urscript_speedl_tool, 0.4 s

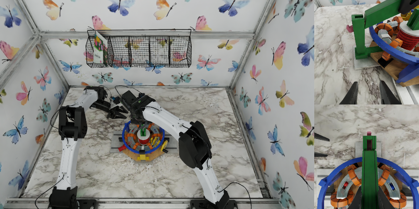R -70 739 501, 1 90 43, 100 -1 0, 22. L -183 806 580, 89 43 -16, -18 0 -98, 35. Camera 883, 0 78 63, 100 0 0

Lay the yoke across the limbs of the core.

speedl(in_tool([0.004, 0.004, 0.002, 0.00, 0.01, 0.01]), a=5) # right
rq_move(204) # right
speedl(in_tool([0.000, 0.000, 0.000, 0.00, 0.00, 0.00]), a=5) # left
rq_move(161) # left
